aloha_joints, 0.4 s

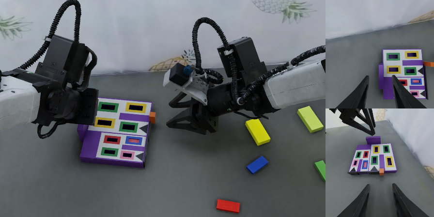R joints 25 110 54 8 -43 -36, 336 -26 56, 15 82 -55, 98 -20 -3, 47. L joints -26 91 53 -22 -8 -13, 347 163 83, 51 -10 -85, -20 -98 0, 48. Camera -183 35 808, 58 -4 -81, -7 -100 0
[-0.459, 1.582, 0.927, -0.380, -0.133, -0.222, 0.51, 0.440, 1.921, 0.934, 0.132, -0.743, -0.627, 0.50]

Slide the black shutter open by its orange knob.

[-0.461, 1.585, 0.922, -0.374, -0.139, -0.227, 0.50, 0.449, 1.938, 0.963, 0.144, -0.751, -0.618, 0.49]
